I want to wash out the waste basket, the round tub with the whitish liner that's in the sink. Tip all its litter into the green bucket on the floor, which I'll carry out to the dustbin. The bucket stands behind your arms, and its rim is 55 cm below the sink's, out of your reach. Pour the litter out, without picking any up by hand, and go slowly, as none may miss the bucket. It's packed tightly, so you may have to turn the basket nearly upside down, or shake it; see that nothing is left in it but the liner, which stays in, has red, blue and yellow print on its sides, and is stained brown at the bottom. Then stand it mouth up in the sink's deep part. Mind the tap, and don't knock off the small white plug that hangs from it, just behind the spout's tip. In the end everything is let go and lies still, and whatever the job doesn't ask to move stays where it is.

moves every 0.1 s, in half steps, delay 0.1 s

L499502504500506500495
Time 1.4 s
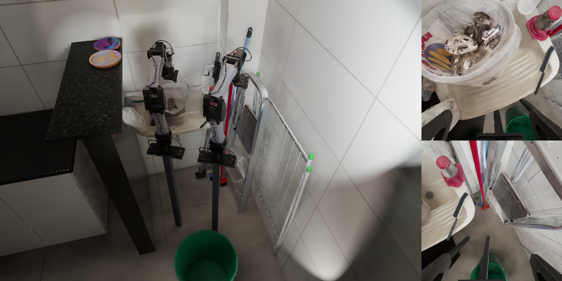C546 R531726564512588546598499478092 L437730584510590542598499481092

L498502506499510502495
L499506516501526502492
L499510525501540502495
L498512535503556505493
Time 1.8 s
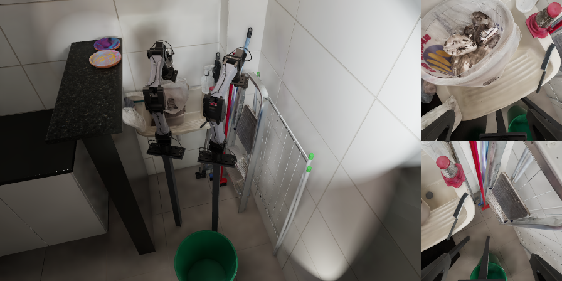C546 R531726564512588546598499478092 L436731584511591541597500475084

L500512542505570504495
L504508545509578505492
L504506545512582503494
L505508541512584501492
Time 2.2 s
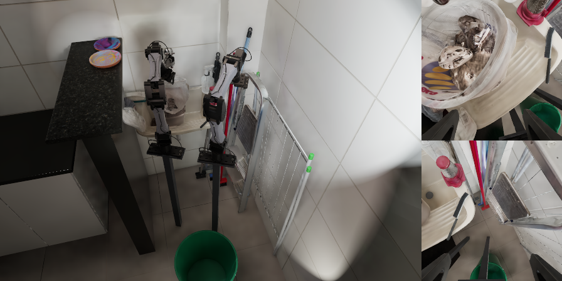C546 R531726564512588546598499478092 L434735591519592535586502449075

L506510537512586501495
L506516531510586501493
L508518523508584500495
L508516515507576498492
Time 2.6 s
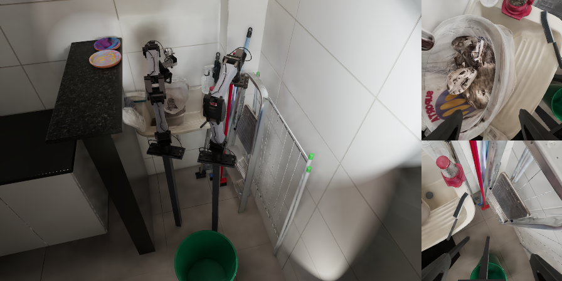C546 R531726564512588546598499478092 L432738599528591531561508421067

L509514507503566497494
L511508497501550496492
L511502491500538494495
L513498483498524493500
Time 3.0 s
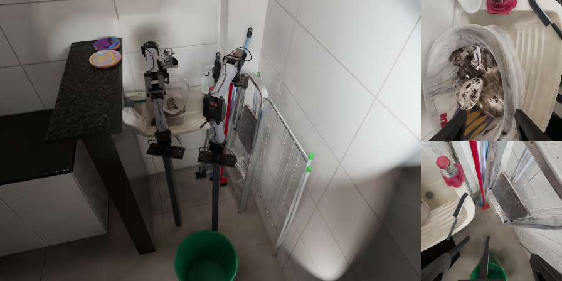C546 R531726564512588546598499478092 L432742604533591526536513408057

L511496482496516493500
L511498482494510492500
L511498482493506490500
L511498484493504490500
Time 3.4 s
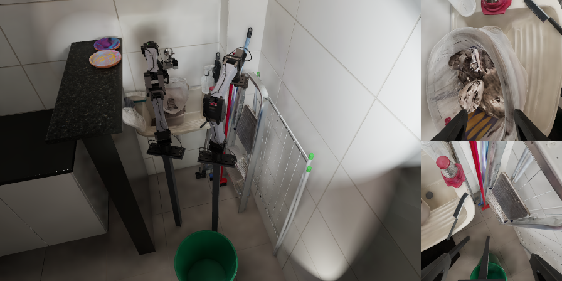C546 R531726564512588546598499478092 L432742604534591525529515406056

L509498484493504490500
L508498486492502491500
L507498490493502494500
L504500493
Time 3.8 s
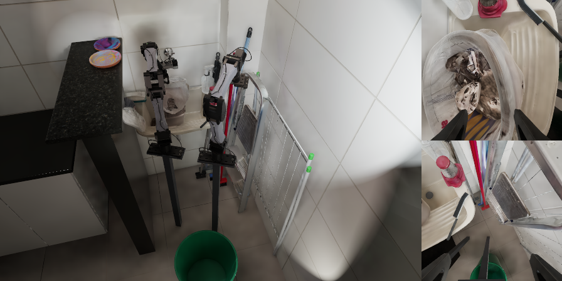C546 R531726564512588546598499478092 L433741603537590523528512405056

L502500494
hold
hold
hold
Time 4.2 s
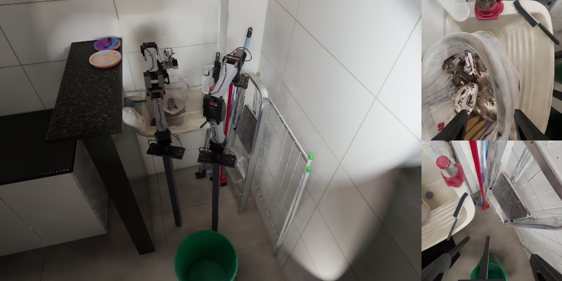C546 R531726564512588546598499478092 L433741602539590521528510404056

hold
L501512498496500501500
L502522492492500500500
L504542485484500497500
L507562477478500496500
L507570475475500493500
L507570481477500493500
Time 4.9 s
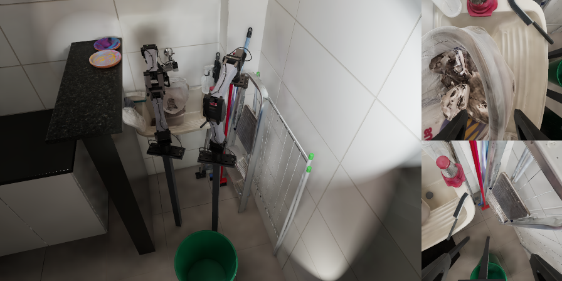C546 R531726564512588546598499478092 L434747599540591514528502404056

L507560490481500494500
L506556493485500496500
L504542499490500497500
L503532503
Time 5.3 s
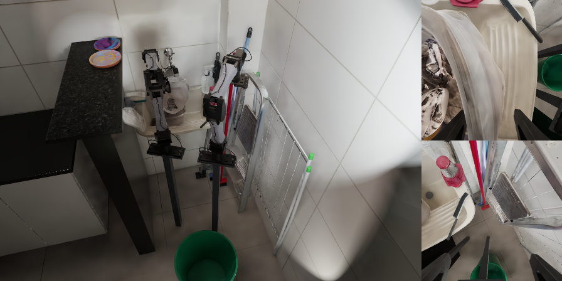C546 R531726564512588546598499478092 L435755595543590502528489405056

L502520507
L502516507
L502514507
L503514505
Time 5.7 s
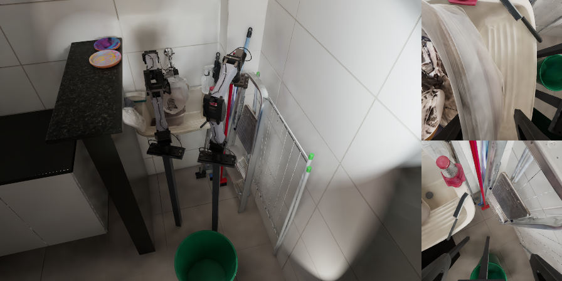C546 R531726564512588546598499478092 L435756595543590501528488405056

L503514505
L503510505
L503506505
L501502502
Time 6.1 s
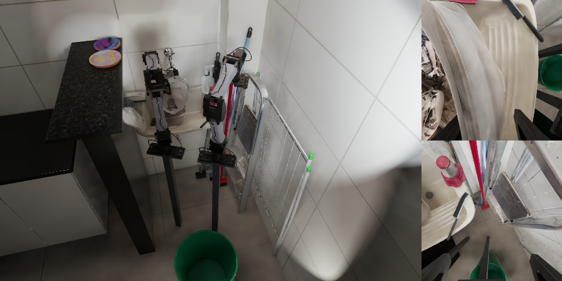C546 R531726564512588546598499478092 L435758596543590502528488405056

hold
hold
hold
L501500498498500499460
